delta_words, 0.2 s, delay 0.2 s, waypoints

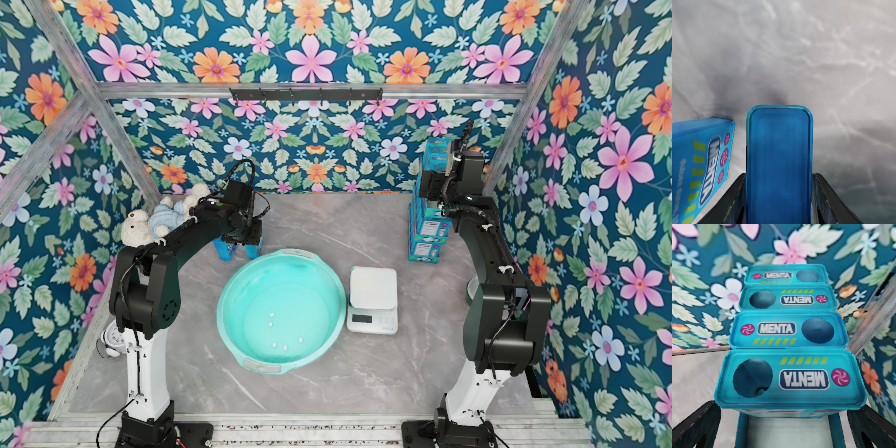R 279 632 655, 7 50 86, 100 2 -9, 92. L -250 823 616, 4 90 44, 100 0 -9, 44. Camera 905, 0 78 63, 100 0 0

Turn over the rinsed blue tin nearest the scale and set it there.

R left 16 up 34 near 60 ccw 4 tipleft 10 open 1 L left 1 down 11 away 5 tipaway 0 close 18
